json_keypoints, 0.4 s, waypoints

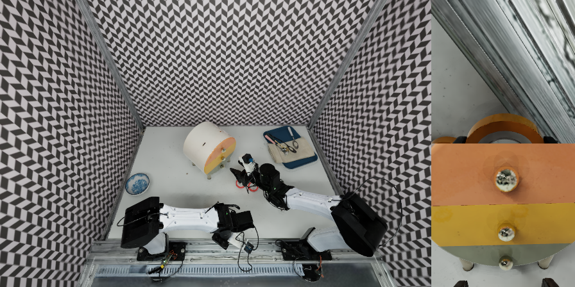R 320 -25 169, 69 67 -27, 70 -72 0, 55. L 49 28 51, 0 -10 -100, -82 56 -5, 52. Camera -115 65 882, 63 1 -78, 0 -100 -1
{"right": {"points": [237.7, -105.6, 200.8, 294.3, 2.0, 168.9, 346.5, -51.4, 168.7]}, "left": {"points": [49.1, 39.3, 170.4, 19.3, 48.0, 49.1, 78.4, 7.7, 52.8]}}

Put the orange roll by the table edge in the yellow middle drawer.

{"right": {"points": [245.1, -101.0, 184.4, 299.9, 7.4, 152.3, 353.0, -45.0, 152.4]}, "left": {"points": [52.6, 39.0, 182.0, 25.7, 41.8, 60.8, 78.9, 6.7, 65.0]}}
